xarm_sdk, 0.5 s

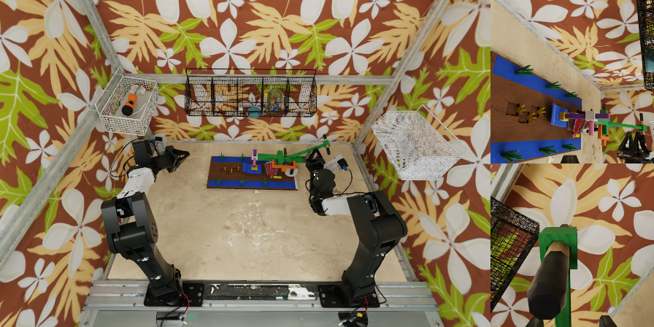R 495 -249 201, 98 -18 9, -3 -56 -83, 36. L 480 307 209, 68 -64 -34, 3 -44 90, 0. Camera -109 64 874, 63 0 -78, 0 -100 1
right.set_servo_cartesian([495.0, -248.8, 201.5, -83.5, -33.7, -104.3])
right.set_gripper_position(336)
left.set_servo_cartesian([479.7, 307.0, 208.7, 111.0, -16.3, 40.6])
left.set_gripper_position(0)

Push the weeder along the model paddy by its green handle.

right.set_servo_cartesian([514.8, -254.5, 207.1, -83.7, -34.8, -105.2])
right.set_gripper_position(337)
left.set_servo_cartesian([479.9, 307.0, 208.8, 111.0, -16.4, 40.5])
